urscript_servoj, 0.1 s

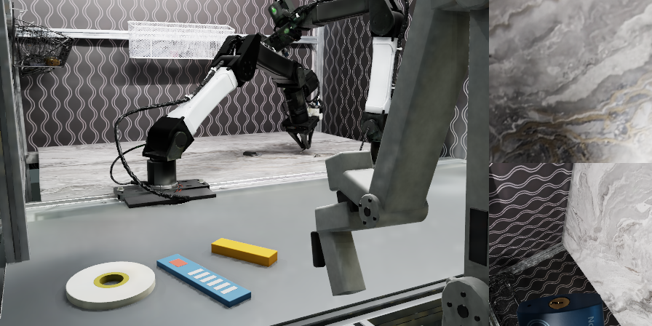R joints 24 86 80 -27 -13 96, 400 -87 284, 66 54 -53, -56 -12 -82, 39. L joints -64 145 129 -48 0 2, 262 -225 33, 18 -37 -91, -91 -42 -1, 18. Camera -944 541 271, 89 -41 -21, -42 -91 0
servoj([0.4167, 1.5036, 1.3953, -0.4666, -0.2260, 1.6815]) # right
rq_move(149) # right
servoj([-1.1163, 2.5388, 2.2450, -0.8440, 0.0064, 0.0343]) # left
rq_move(207) # left

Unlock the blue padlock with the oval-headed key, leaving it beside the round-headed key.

servoj([0.4170, 1.5052, 1.4264, -0.4386, -0.2096, 1.6653]) # right
rq_move(255) # right
servoj([-1.1212, 2.5478, 2.2287, -0.8367, 0.0017, 0.0375]) # left
rq_move(255) # left
